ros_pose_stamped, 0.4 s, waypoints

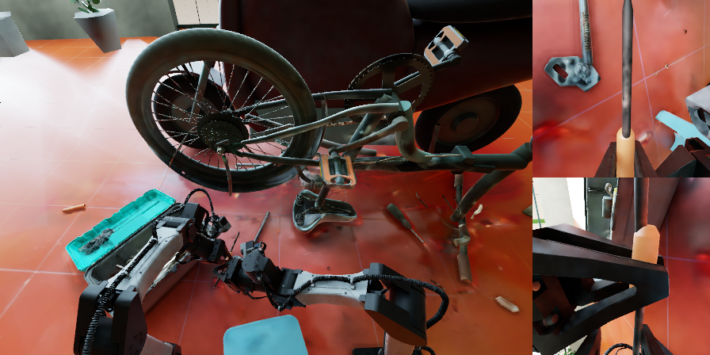R 219 175 160, 33 85 -41, -12 -39 -91, 32. L 270 157 147, 0 -60 -80, -31 -76 57, 14. Camera -79 33 887, 69 -1 -72, -4 -100 -2
right_pose: {position: {x: 0.2189, y: 0.1751, z: 0.1603}, orientation: {x: -0.827, y: 0.143, z: -0.107, w: 0.534}}
right_gripper: {position: 0.0322}
left_pose: {position: {x: 0.2700, y: 0.1569, z: 0.1470}, orientation: {x: 0.937, y: -0.152, z: 0.049, w: 0.312}}
left_gripper: {position: 0.0137}

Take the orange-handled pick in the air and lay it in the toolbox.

right_pose: {position: {x: 0.1974, y: 0.1165, z: 0.1906}, orientation: {x: -0.836, y: 0.150, z: -0.104, w: 0.518}}
right_gripper: {position: 0.0316}
left_pose: {position: {x: 0.2823, y: 0.2009, z: 0.1594}, orientation: {x: 0.942, y: -0.165, z: 0.042, w: 0.290}}
left_gripper: {position: 0.0000}
